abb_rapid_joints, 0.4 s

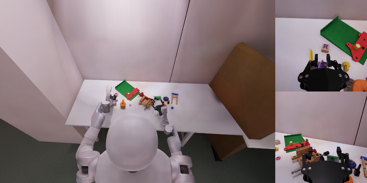R joints 0 17 -13 -98 13 -4 3, 558 -166 130, 95 29 13, 28 -96 6, 69. L joints -32 27 24 -88 -52 46 31, 647 255 89, 85 3 -53, 3 -100 -1, 24. Camera -122 -31 1109, 63 4 -78, 4 -100 -1
T_ROB_R: MoveAbsJ [-0.4,16.9,-12.8,-98.0,12.5,-3.7,2.7], vmax, fine, tool0;
T_ROB_R: g_MoveTo 69.4;
T_ROB_L: MoveAbsJ [-31.5,26.8,24.4,-87.9,-51.8,46.1,30.9], vmax, fine, tool0;
T_ROB_L: g_MoveTo 24.5;

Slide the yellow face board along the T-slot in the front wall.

T_ROB_L: MoveAbsJ [-28.7,27.2,23.6,-86.3,-50.3,41.1,31.4], vmax, fine, tool0;
T_ROB_L: g_MoveTo 24.1;
